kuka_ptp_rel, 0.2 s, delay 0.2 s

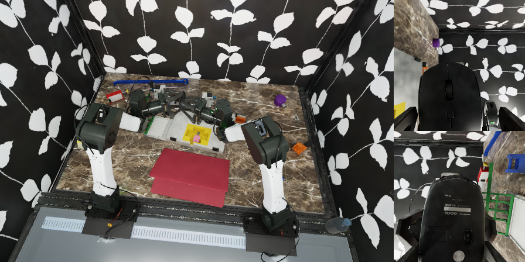R joints 31 124 66 58 -39 91, 422 69 167, 35 94 0, -3 1 -100, 61. L joints -10 116 54 61 55 -88, 443 89 173, 43 -90 -1, 0 -1 100, 84. Camera -175 -28 909, 54 4 -84, 9 -100 2

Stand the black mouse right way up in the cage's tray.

R: PTP_REL {A1 0.03, A2 0.00, A3 0.01, A4 0.06, A5 -0.10, A6 0.09}
R: GRIP(55.9)
L: PTP_REL {A1 -0.18, A2 0.02, A3 0.01, A4 -0.06, A5 -0.27, A6 -0.03}
L: GRIP(83.9)
